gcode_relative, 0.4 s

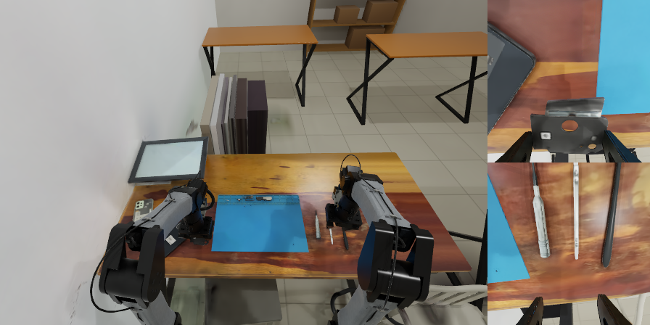R 316 -289 99, 1 2 -100, -13 -99 -2, 50. L 298 190 60, -1 0 -100, -6 -100 0, 66. Camera -67 5 823, 69 3 -72, 2 -100 -3

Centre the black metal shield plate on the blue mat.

T1 G91 G1 X0.0 Y0.0 Z0.0 A0.0 B0.0 C0.0 S50.4
T2 G91 G1 X16.7 Y-41.7 Z-0.5 A-0.1 B-0.1 C0.2 S25.5
